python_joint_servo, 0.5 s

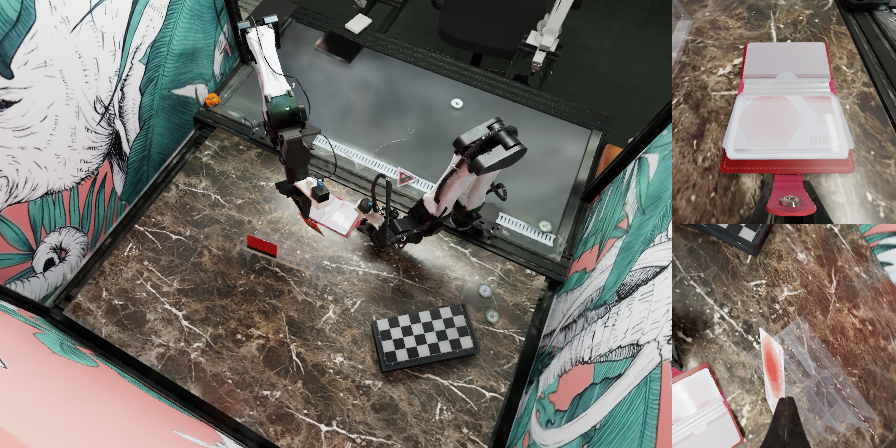R joints 44 78 64 -36 2 -20, 268 -44 192, 48 43 -77, 83 -50 24, 1. L joints -34 87 16 18 43 42, 148 62 13, -3 -81 -58, -100 3 1, 21. Camera 687 270 1150, -40 -22 -89, -47 88 -1
right.servo_j([0.770, 1.363, 1.125, -0.633, 0.034, -0.354])
right.gripper.move(0.001)
left.servo_j([-0.586, 1.519, 0.277, 0.317, 0.743, 0.736])
left.gripper.move(0.021)

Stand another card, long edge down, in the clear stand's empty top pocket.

right.servo_j([0.851, 1.686, 1.404, -0.667, 0.501, -0.981])
right.gripper.move(0.000)
left.gripper.move(0.015)
